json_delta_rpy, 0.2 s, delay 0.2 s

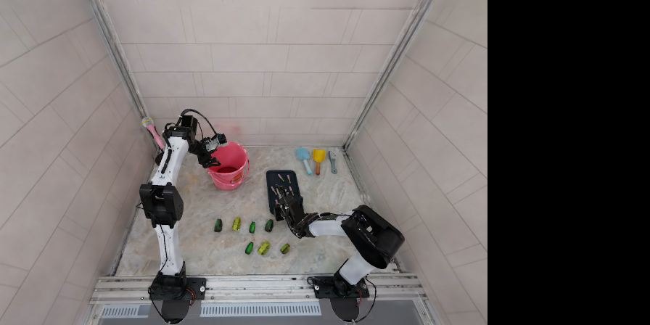R 333 -112 32, 74 19 -64, -24 97 1, 22. L 471 178 226, 29 -56 -77, 95 26 16, 77. Camera -127 66 892, 65 -1 -76, -1 -100 0

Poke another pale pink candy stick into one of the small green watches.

{"right": {"position": {"x": 0.3, "y": 0.4, "z": 0.4}}, "left": {"position": {"x": -45.0, "y": -15.5, "z": -6.2}, "rotation": {"roll": -0.5, "pitch": 0.4, "yaw": -6.6}, "grip": 0.84}}
